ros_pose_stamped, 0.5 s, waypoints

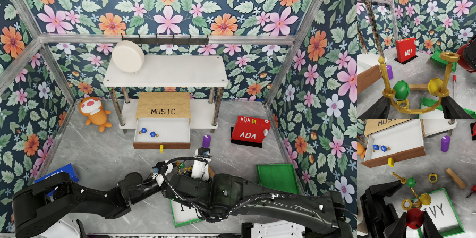R 166 -87 240, 70 17 -69, -5 -95 -30, 23. L 210 -55 175, 48 -88 -5, -88 -48 0, 68. Camera -130 -44 883, 64 -1 -76, 0 -100 1
right_pose: {position: {x: 0.1661, y: -0.0869, z: 0.2399}, orientation: {x: -0.915, y: 0.082, z: -0.373, w: 0.129}}
right_gripper: {position: 0.0228}
left_pose: {position: {x: 0.2099, y: -0.0550, z: 0.1754}, orientation: {x: 0.623, y: -0.371, z: 0.592, w: 0.352}}
left_gripper: {position: 0.0684}

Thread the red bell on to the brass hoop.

right_pose: {position: {x: 0.1640, y: -0.0889, z: 0.2359}, orientation: {x: -0.920, y: 0.078, z: -0.366, w: 0.120}}
right_gripper: {position: 0.0125}
left_pose: {position: {x: 0.2104, y: -0.0542, z: 0.1861}, orientation: {x: 0.612, y: -0.359, z: 0.606, w: 0.359}}
left_gripper: {position: 0.0574}
